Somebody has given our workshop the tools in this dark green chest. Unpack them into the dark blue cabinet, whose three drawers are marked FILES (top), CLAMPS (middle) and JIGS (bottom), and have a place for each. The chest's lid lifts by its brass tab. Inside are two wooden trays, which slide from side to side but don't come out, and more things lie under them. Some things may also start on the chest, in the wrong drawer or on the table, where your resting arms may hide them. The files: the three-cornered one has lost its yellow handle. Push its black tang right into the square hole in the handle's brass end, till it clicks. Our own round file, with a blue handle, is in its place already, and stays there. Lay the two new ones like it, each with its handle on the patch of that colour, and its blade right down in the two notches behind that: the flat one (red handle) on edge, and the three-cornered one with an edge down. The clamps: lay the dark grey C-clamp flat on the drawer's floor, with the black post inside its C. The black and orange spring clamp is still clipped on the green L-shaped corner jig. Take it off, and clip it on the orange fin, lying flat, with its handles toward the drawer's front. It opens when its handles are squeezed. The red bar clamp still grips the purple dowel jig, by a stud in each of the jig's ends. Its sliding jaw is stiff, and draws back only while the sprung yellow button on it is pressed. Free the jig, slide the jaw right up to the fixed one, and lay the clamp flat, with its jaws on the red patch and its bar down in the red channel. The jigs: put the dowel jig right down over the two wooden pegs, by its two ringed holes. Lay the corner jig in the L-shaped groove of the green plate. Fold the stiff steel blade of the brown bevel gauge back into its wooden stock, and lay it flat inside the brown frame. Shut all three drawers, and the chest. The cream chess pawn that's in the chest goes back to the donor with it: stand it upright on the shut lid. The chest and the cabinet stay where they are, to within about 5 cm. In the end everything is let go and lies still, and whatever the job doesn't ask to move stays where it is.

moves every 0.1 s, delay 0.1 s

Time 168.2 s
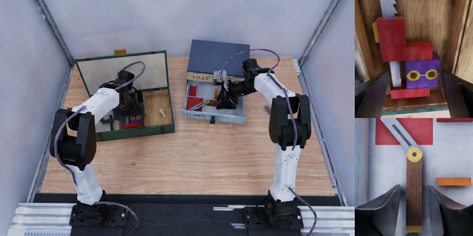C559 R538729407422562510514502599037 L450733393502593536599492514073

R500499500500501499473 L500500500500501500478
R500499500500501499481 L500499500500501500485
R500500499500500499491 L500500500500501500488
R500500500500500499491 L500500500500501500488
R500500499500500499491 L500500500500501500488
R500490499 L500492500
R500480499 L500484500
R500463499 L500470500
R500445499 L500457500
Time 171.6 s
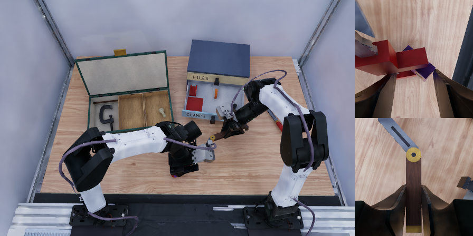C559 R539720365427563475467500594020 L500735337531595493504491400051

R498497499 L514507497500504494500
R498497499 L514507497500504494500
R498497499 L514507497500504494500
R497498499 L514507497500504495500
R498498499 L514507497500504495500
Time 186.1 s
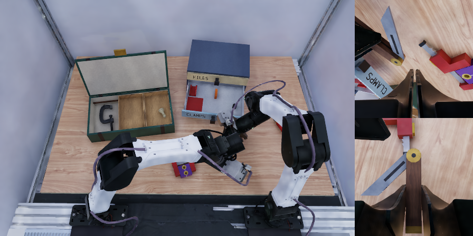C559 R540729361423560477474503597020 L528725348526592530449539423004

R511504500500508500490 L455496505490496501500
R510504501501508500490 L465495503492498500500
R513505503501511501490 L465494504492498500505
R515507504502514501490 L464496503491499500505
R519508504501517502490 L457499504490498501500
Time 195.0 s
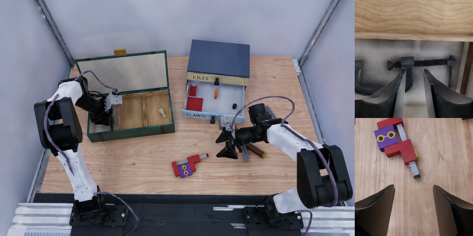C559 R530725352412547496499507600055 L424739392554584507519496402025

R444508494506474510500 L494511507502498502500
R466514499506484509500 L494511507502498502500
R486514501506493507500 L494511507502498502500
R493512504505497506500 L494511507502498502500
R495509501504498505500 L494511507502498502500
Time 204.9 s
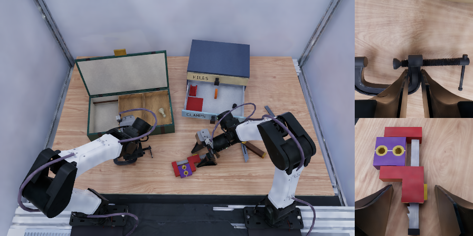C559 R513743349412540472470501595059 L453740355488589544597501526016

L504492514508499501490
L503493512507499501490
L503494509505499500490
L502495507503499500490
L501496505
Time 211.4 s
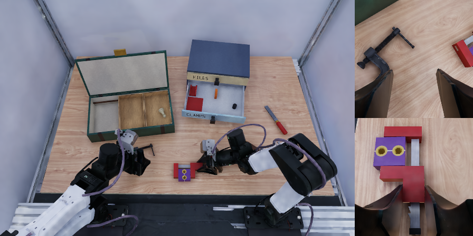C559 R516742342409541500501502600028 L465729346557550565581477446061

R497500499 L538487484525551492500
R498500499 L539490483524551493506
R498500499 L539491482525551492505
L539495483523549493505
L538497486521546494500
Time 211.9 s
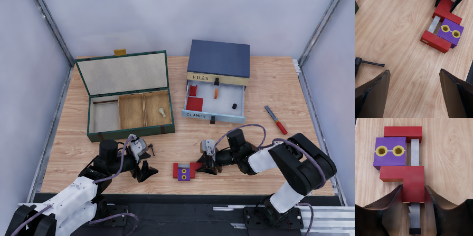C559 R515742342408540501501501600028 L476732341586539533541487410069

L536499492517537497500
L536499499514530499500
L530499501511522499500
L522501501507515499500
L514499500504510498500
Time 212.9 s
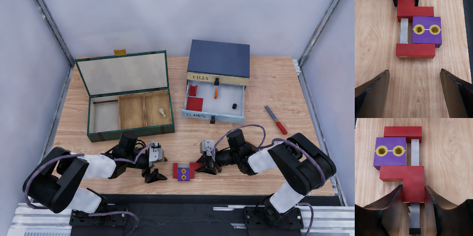C559 R515742342408540501501501600028 L487739338590543501503497400070

L507493499501504497500
L505495498500503497500
L503497498
hold
hold
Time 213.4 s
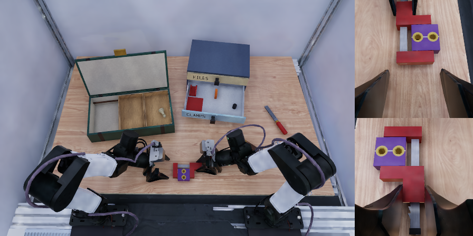C559 R515742342408540501501501600028 L489737338592540498499499400070

hold
hold
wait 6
L502504500
L504507499
L508511498
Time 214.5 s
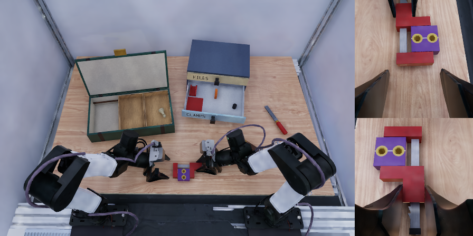C559 R515742342408540501501501600028 L489737338592539498498499400070

L510512497
L509512498
L506509501501497502500
L505506503502497501500
L506505503501497501500
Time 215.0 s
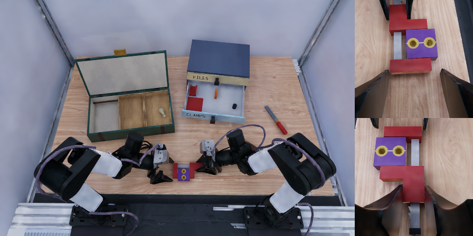C559 R515742342408540501501501600028 L493740337592539496496498400070

L506505503501497502500
L506506502500497502500
L507504503501497502500
L505503504501497501500
L503502505501497501500
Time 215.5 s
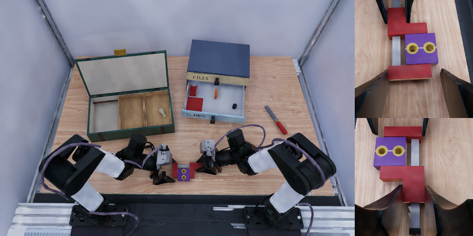C559 R515742342408540501501501600028 L495741336592539496496498400070

L502501505501497501500
L501501505501497501500
L501502504501497501500
L501502504
L500502503
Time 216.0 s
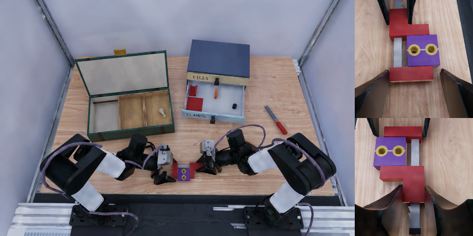C559 R515742342408540501501501600028 L496741337592539497498498400070

L500501502
hold
hold
hold
hold
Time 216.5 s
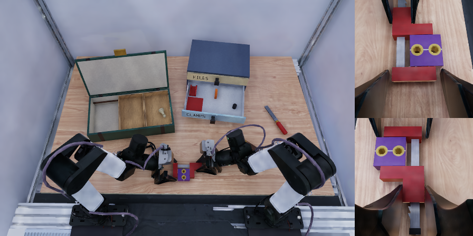C559 R515742342408540501501501600028 L496742338592540499500499400070

L500500499500501500460
L500500499500501500460
L500500499500501500460
L500500499500501500460
L500500499500501500460
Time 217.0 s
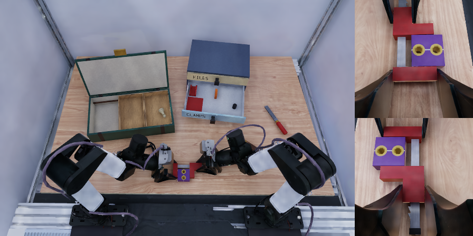C559 R515742342408540500501501600028 L496742338592540499500499400057

L500500499500501500460
R502502500502500499490 L498502499502501499490
R504504499504500499490 L496505498503501499490
R506505499505500498490 L493507498504501498490
R508506499506500498490 L492508498505501498490
R510506499505500497490 L491507497504501499490
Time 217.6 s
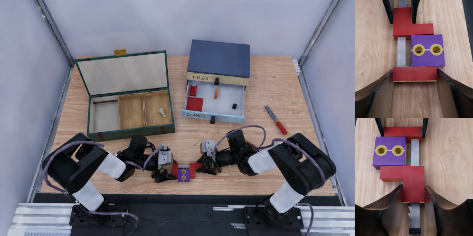C559 R515742342408540501501499600028 L496742338592538500500501400057

R512506499504500497490 L490508497
R513507498503500497490 L488508497
R515508498502500497490 L487509496
R517508497500500497490 L486509495
R518509495499500496490 L485510494498500502490
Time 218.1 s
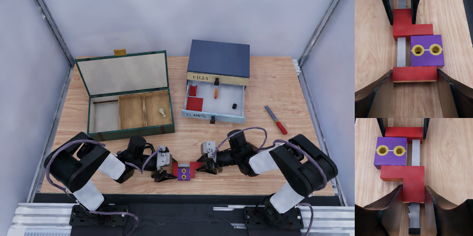C559 R515741342408539502500494600028 L496741338593536501499506400057

R520510494498501496490 L483511493496500503490
R520511493497501496490 L482512492496500503490
R518511492497501496490 L483512491495500503490
R516512492496501496490 L484513490495500504490
R515512491496501496490 L485513490494499504490
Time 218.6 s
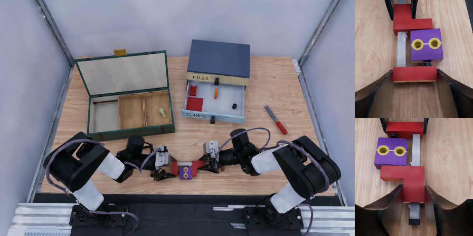C559 R517741343408539503500492600028 L495741339594535501498509400057

R514512492496501496490 L485512490494499504490
R513512492496501496490 L485512490494499504490
R513512492496501496490 L485512490494499504490
R513512492496501496490 L486513490494499504490
R513512492496501496490 L486513491494499504490
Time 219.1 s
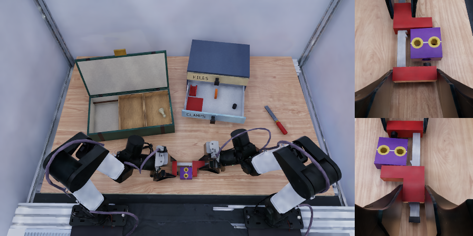C559 R518741343408538503499492600028 L495741339594535501498509400057

R513512492496501496490 L486513491494499504490
R513512492496501496490 L486513491494499504490
R513512492496501496490 L486513491494499504490
R513512492496501496490 L486513491494499504490
R513512492496501496490 L486513491494499504490
R500500500500500500490 L500500500500500500490
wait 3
R505503500499501499490 L494504500499499501490
R508505498498501498490 L491506498498499502490
R510507496498501497490 L489508496497499503490
R512509495497501497490 L487510495496499503490
R514510494497501496490 L485512494495499504490
R516512493496502496490 L483513493495498504490
R516512493496502496490 L483514493494498505490
R516513492495501496490 L483514492494498505490
R516513492495501496490 L482514492494498505490
R514512492495501496490 L482514492494498505490
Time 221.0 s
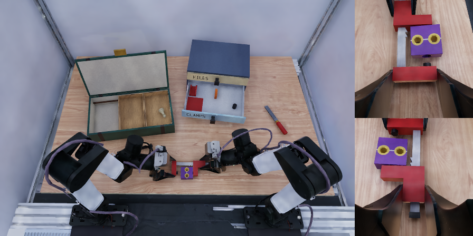C559 R519741343408538503499491600028 L494741339594535501498509400057

R512512492495501495490 L482514492494498505490
R511512492495502495490 L483514491494498504490
R510512492496502495490 L483514491494498504490
R510512493496502496490 L484514492494498504490
R510512493496502496490 L485514492494498505490
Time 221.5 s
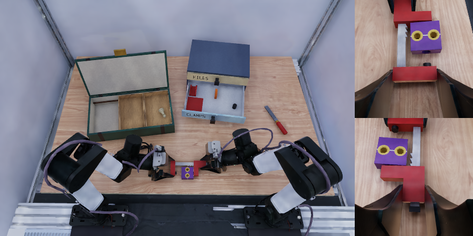C559 R519741343408538503499492600028 L493741339594535501498509400057

R510512493496502496490 L486513492494498505490
R510512493496502496490 L486513492494498505490
R510512493496502496490 L486513492494498505490
R510512493496502495490 L486514492494498505490
R510512493496502495490 L486514492494498505490
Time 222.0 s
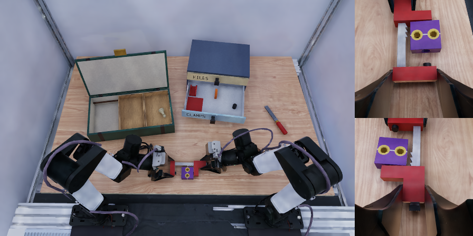C559 R519741343408538502499492600028 L493741339594535501498509400057

R510512493496502495490 L486514492494498505490
R510512493496502495490 L486514492494498505490
R510512493496502495490 L486514492494498505490
R510512493496502495490 L487514492495498505490
R510512493496502495490 L487514492494498505490
R510512493496502495490 L486514493494498505490
R500500500500500500490 L500500500500500500490
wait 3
R502505497499501498490 L496506497498499502490
R504509495498501497490 L494510494497499503490
R505512494497501496490 L492513492496498504490
R506513494497502495490 L491514491495498505490
R503513494497502495490 L494515491496498505490
R501513494498502496490 L497515492496498505490
R504513495498502496490 L499514493497498505490
R507511497498502496490 L502512495497498504490
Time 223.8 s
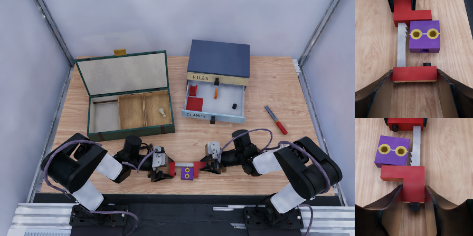C559 R519741342408539502499492600028 L493741339594535501498508400057

R510511497498502496490 L504512495497498504490
R512510496498501496490 L506512495497498504490
R510510496498501496490 L505512495498499504490
R508510495499500496490 L503511495498499505490
R506510495499501496490 L501512496498499505490
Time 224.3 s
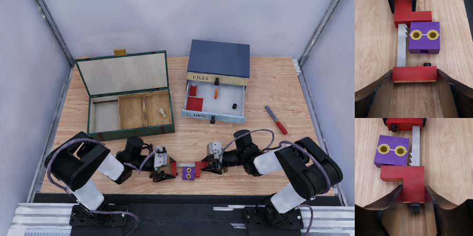C559 R520742342408538503500493600028 L495741339594534502499507400057

R506510496499501496490 L500512496498499505490
R506510495499501496490 L500512495498499505490
R506510496498501496490 L500512495498499505490
R506509496498501496490 L500512495498499505490
R506510496498501496490 L499512495498499505490
R505510496498501496490 L499512495498499505490
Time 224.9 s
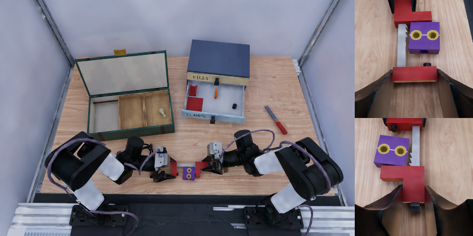C559 R521742342408538503500492600028 L495741338594534502499508400057

R505510496498501496490 L499512495497500505490
R505509496498501496490 L499512495497500505490
R505509496498501496490 L499512496498499505490
R505509496498501496490 L499512496498499505490
R505509496497501497490 L499511496496499506490
R504508497495501498490 L500510496494499506490
R503508497494501499490 L500509496493499507490
R502508496492500499490 L500508496492499508490
R503508496493500499490 L501508496493499507490
R505507497494500499490 L502508496494499506490
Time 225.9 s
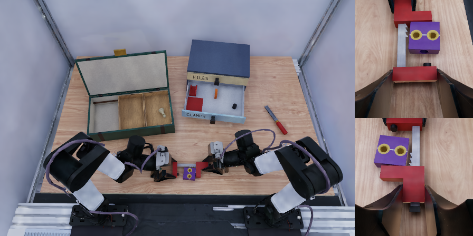C559 R521742342408538502500494600028 L496741338593536501499505400057

R506506497495500499490 L503509496495499505490
R507506496496500498490 L504509496496499505490
R507506497497500498490 L505509497496499505490
R508506497497500498490 L505509497497499504490
R506506498497500498490 L504509498497499504490
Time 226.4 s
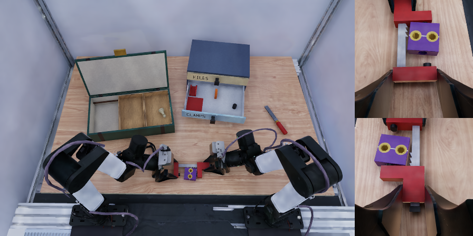C559 R522742342407537501500497600028 L497741338593538500499503400057

R505506498498500498490 L502509498498499504490
R503505498498500498490 L501509498498499504490
R503505498498500498490 L501509498498499504490
R503505498498500498490 L500509498498499504490
R503505498498500498490 L500508498498499504490
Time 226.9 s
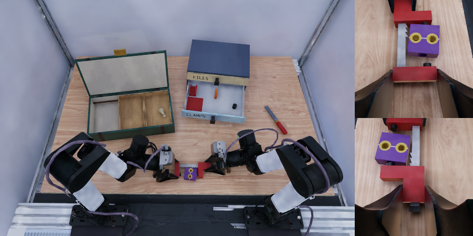C559 R523742342407537501500497600028 L498741338593538500499502400057

R502505498498500498490 L500508498498499504490
R502505498498500498490 L500508498498499504490
R502505498498500498490 L500508498498499504490
R502505498498500498490 L500508498498499504490
R502505498498500497490 L500508498498500504490
R502505498498500497490 L499508498498500504490
R502505499498501497490 L499508498497500504490
R502505499498501498490 L499508498498499504490
R502505499 L499508498498499503490
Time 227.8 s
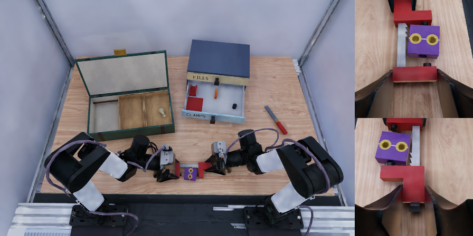C559 R524742342407537501500497600028 L498741338592538500499502400057

R502505499 L499508498498499503490
R503503499497501497490 L500505498497499503490
R505501500496501497490 L501503499496500503490
R504500508497501497490 L501502506496500503490
R503499516497500498490 L500501515497499502490
R501498523 L499500522
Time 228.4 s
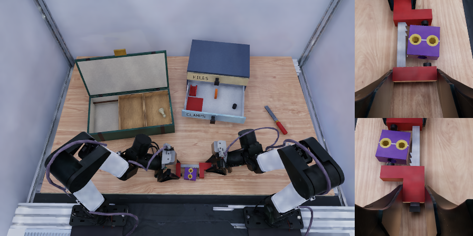C559 R524742342408539500500500600028 L499742338592540499499500400057

R500498527 L498498526
R499497528 L497498528
R499496528 L497497528
R497496523 L498497522
R495496518 L500497517
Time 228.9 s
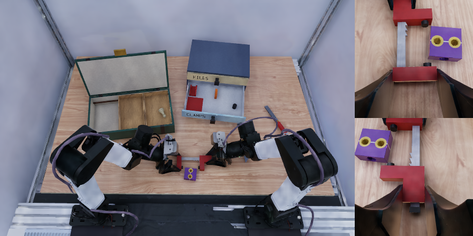C559 R525742350408540499500502600028 L500742346591541498499498400057

R493496514 L501498513
R492496514 L503497513
R490496514 L505497512
R488496513 L507498511
R485496512 L509498511503499499490
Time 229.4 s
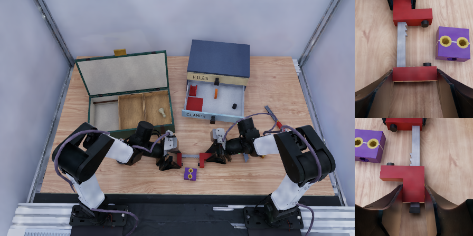C559 R525742352409540499501503600028 L500742349591541497498496400057

R483496511503500501490 L511498510503498499490
R481496511503500501490 L513498510503498499490
R479496510503500501490 L515497509503499499490
R478496509 L516497507
R478496508 L516497506
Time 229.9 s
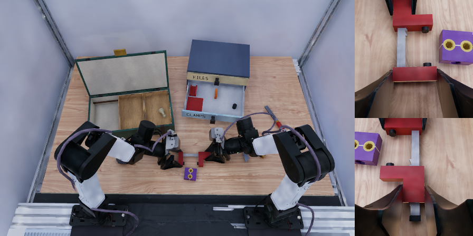C559 R524743353409541501502503600028 L502742350591541497498497400057

R477496507502498502490 L515497505
R476496506502498502490 L515497505
R475496505501498502490 L515497504
R475496505501498502490 L516497504
R474496504501498502490 L516497503
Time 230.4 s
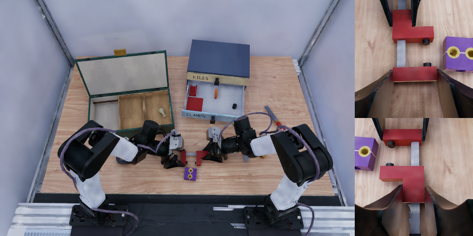C559 R522743354409542502503501600028 L505742351591541498498499400057

R474496504500498502490 L517497503
R474496503500498502490 L517497502
R475496503500498502490 L517497502
R478496502500498502490 L515498502
R480496502500498502490 L512498502
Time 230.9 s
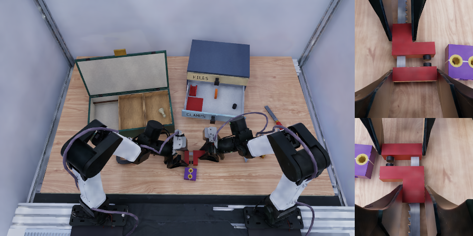C559 R518743355409542502503500600028 L508742351591542498498500400057

R484497502500498503490 L507499502
R487498502500498503490 L504499502
R488498502500498503490 L504499502
R490499502500498503490 L501500502
R493500502500498503490 L499501502
R493500502500498502490 L499501502
R493500501499498502490 L499501501
R493500502 L499501501
R493500501 L499501501
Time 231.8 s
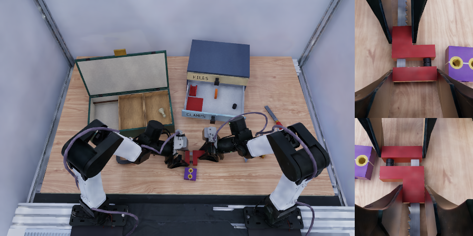C559 R518743355409542502502500600028 L508742351591541498498500400057

R493500502 L499501501
R493500502 L499501501
R493500502 L499501501
R493500502 L499501501
R493500501 L499501501
R493500501 L499501501
R493500502 L499501501
R493500502 L499501502
R493500502 L499501501
R493500502 L499501501
R497500501 L499501501
R500500501 L499501501
R500500501499498502525 L499501501499498499518
R500500501499498502525 L499501501499498499518
R499500500499498502523 L499501501499498499517
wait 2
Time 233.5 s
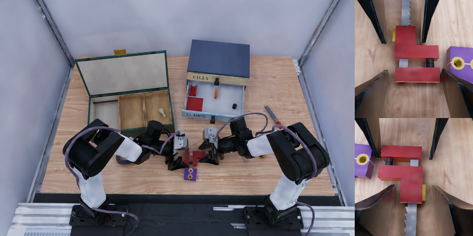C559 R518743355409541501500498600052 L508743351591541499499499400073

hold
hold
R499492502 L492497500
R499485501499502499500 L485494500500501501500
R498476501498505496500 L479479499
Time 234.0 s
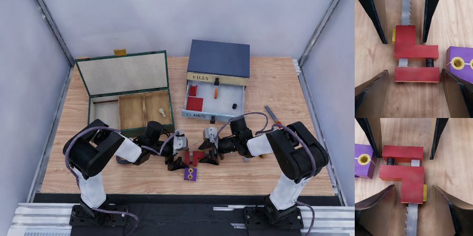C559 R518743354408540499499501600052 L508742351591541499500499400073

R498467501497508494500 L474463499
R496467505497511493500 L475452501499500502495
R493471509497513493500 L476451502497498503495
R493480510496514493500 L478457504494496505500
R493485510493517491507 L475467508491491507493
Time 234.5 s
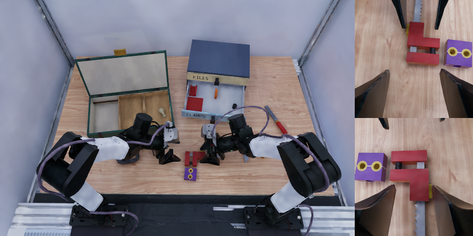C559 R519737351412548502508510599052 L499729354590543505506499400069

R493483512493519490507 L471474510488486509493
R492480513493521488507 L468481513488481510488
R492480513492522488500 L468485515488478510492
R493480513492524488505 L469489516488476510489
R493480512493524489500 L469490517489475510493
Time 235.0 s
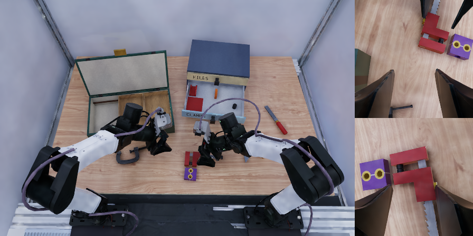C559 R517737350423564508528522593061 L489722359584552516526489404055

R493479511494525489505 L470490519490475509489
R493478511494526489500 L470490520491474509493
R492478512495527490500 L470490520491474509489
R492477513497528491500 L470490520492474509493
R492479513499529491505 L470489520492474509489
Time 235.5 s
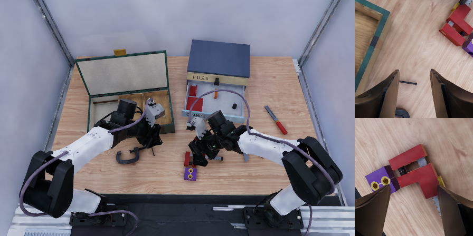C559 R516736349440579514555527579065 L479723364569565531554481418040

R492481512499530491505 L470490520492474509493
R491481512501531492506 L469490520492473509489
R491482513503531492500 L469492520492473509493
R491482513506532493500 L468495519491473510489
R491482514508532493500 L467496518490473510493
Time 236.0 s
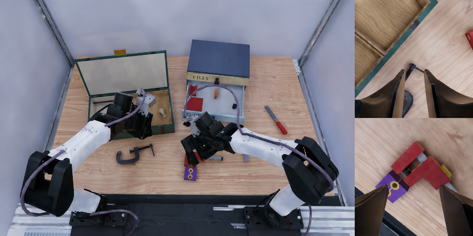C559 R514733348459588523579521558072 L469721371550575542578481441025

R491481515510532494500 L467496518490473510489
R491480516512533495500 L466495518491473510493
R491480516513533495505 L466495517491473510491
R491479515514533495505 L465495516491473510495
R492480515515533495505 L464495517491473511494
